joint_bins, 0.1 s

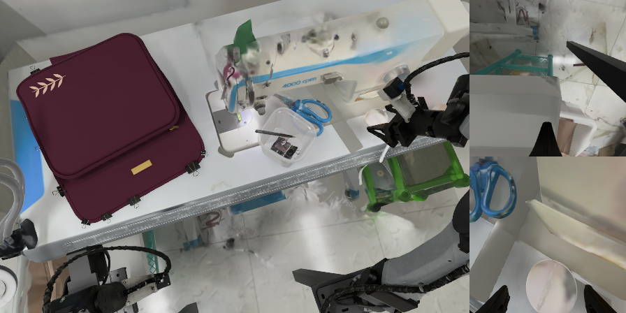R joints -43 111 69 -34 -38 -69, 355 -437 38, 56 33 -76, 51 -86 1, 75. L joints 3 75 20 -34 0 92, 148 257 -40, 3 0 -100, -100 -2 -3, 0. Camera 143 -10 751, 30 -7 -95, -29 -96 -1

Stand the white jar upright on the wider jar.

128 128 127 130 128 129 208 128 128 128 128 128 128 0
